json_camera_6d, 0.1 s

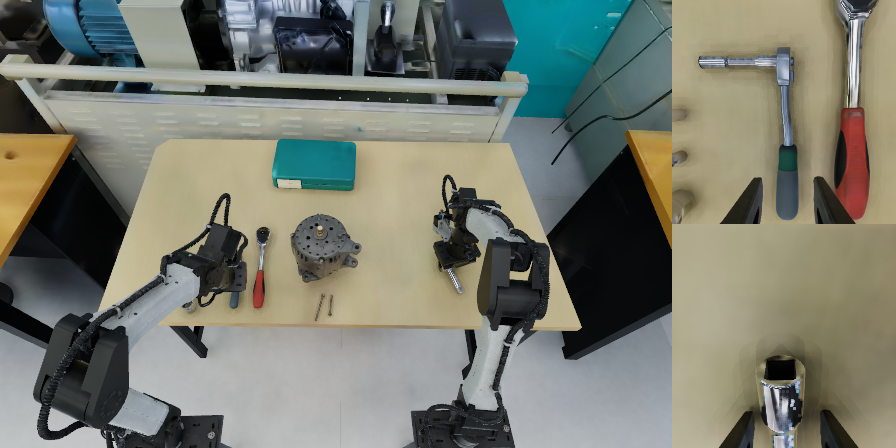R 300 111 1056, -2 56 83, 96 -21 16, 41. L -254 131 962, -3 18 98, 100 -1 3, 31. Camera 948, 1 -56 -83
{"right": {"position": [0.300, 0.111, 1.056], "rotation": [-0.267, -0.799, 0.539, 0.964, -0.211, 0.163], "gripper": 0.041}, "left": {"position": [-0.254, 0.131, 0.962], "rotation": [-0.012, -0.985, 0.175, 1.000, -0.007, 0.029], "gripper": 0.031}}

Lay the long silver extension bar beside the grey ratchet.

{"right": {"position": [0.300, 0.111, 1.056], "rotation": [-0.268, -0.800, 0.537, 0.963, -0.213, 0.164], "gripper": 0.000}, "left": {"position": [-0.252, 0.130, 0.961], "rotation": [-0.028, -0.982, 0.185, 1.000, -0.026, 0.014], "gripper": 0.046}}
